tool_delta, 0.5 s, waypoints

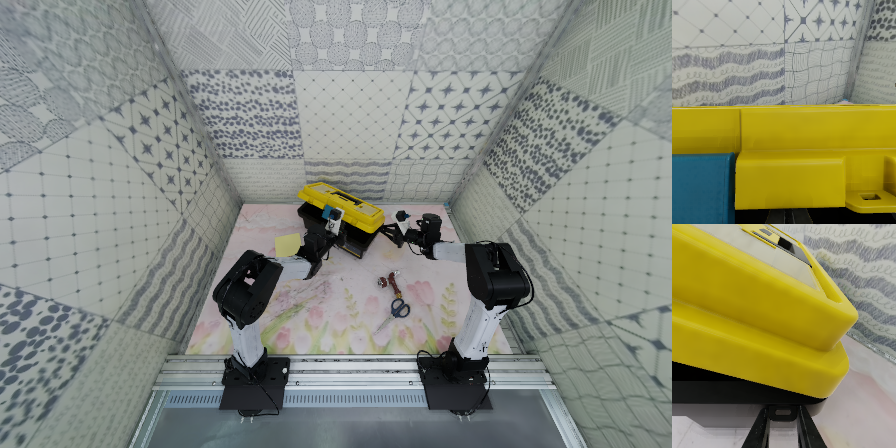R 210 678 523, -81 27 51, 53 0 85, 19. L 38 609 508, 57 7 82, 82 0 -57, 0. Camera 802, 0 78 63, 100 -1 0

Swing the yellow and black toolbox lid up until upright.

R500500500499500501481 L561504560504493499500
